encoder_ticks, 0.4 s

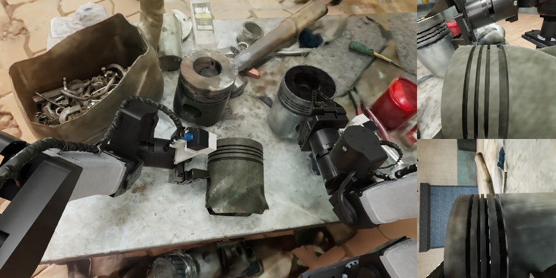R joints 8 90 9 71 20 91, 351 -322 124, 96 -21 -17, -17 -2 -98, 60. L joints -38 128 64 33 61 35, 289 -94 71, -21 -95 -25, -96 24 -13, 59. Camera 62 63 634, 43 -24 -87, -26 -96 14
2142,3072,2152,2850,2277,3079,60,1619,3501,2778,2424,2743,2444,59

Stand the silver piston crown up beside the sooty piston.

2132,3040,2157,2909,2216,3088,19,1633,3425,2758,2455,2810,2498,19
